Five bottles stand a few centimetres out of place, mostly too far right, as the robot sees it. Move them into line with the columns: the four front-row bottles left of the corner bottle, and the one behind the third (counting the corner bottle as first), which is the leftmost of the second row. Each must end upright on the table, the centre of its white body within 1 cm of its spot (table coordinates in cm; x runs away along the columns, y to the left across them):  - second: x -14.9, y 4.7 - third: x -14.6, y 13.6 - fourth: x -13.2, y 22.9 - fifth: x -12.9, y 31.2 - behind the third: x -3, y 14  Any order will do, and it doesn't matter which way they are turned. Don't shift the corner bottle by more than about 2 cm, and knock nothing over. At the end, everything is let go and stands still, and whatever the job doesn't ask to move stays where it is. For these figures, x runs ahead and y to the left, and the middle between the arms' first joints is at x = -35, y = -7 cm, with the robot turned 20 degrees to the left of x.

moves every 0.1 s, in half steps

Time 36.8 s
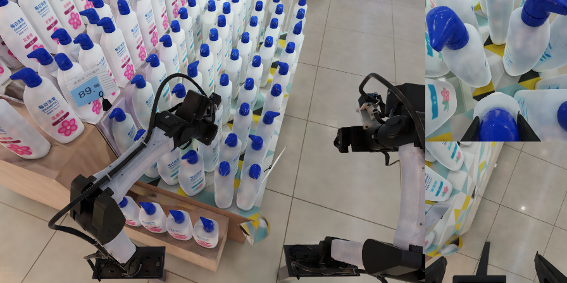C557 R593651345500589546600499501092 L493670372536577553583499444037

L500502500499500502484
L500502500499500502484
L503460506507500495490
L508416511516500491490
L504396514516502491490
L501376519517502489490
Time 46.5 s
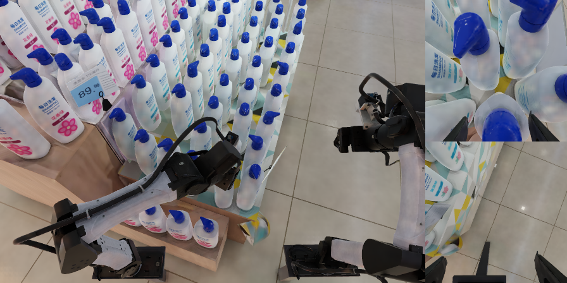C557 R593651345501589546600499501092 L503670337533577554585501447062

L500500500500500500460
L500500500500500500460
L500500500500500500480
L500500500500500500485
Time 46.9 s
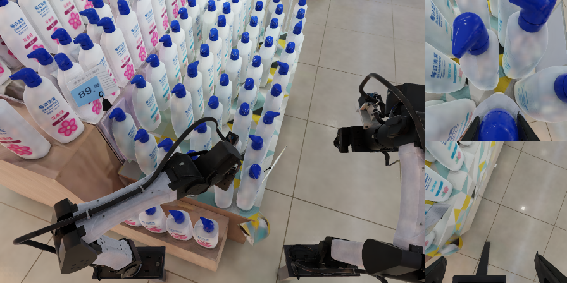C557 R593651345501589546600499501092 L504670337533577554585501447037

L498500499500500500484
L500500500500500500485
L503466506506498494490
L507430513512496486490
L501412514512496486490
L497396519512496486490
L486396531514498482490
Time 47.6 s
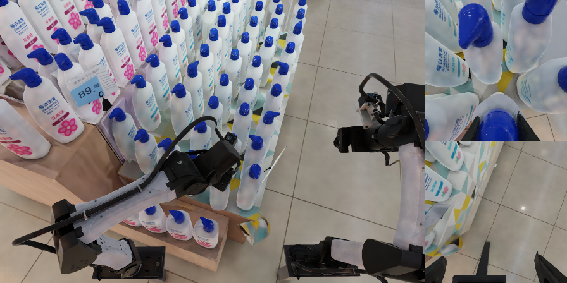C557 R593651345501589546600499501092 L501668336530579553585503447037

L480402542517498477490
L478414542517498480490
L478416533517500480490
L489434521517502480490
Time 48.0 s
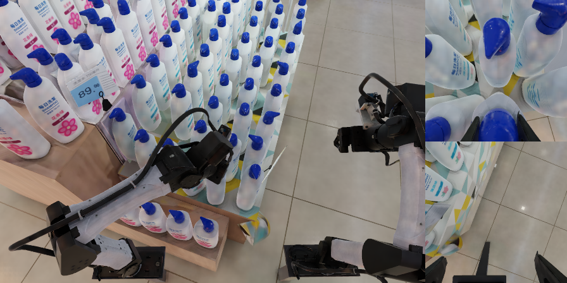C557 R593651345501589546600499501092 L497666340531578554586502449037

L499456515515502481490
L500476509512502486490
L496486507507502490490
L496480507507502490490
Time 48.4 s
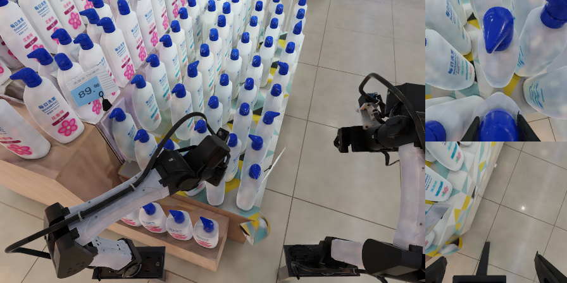C557 R593651345501589546600499501092 L497670340532578554585501448037

L500466509509502487490
L500474509507500490490
L500478509504500493490
L500484509503500495490
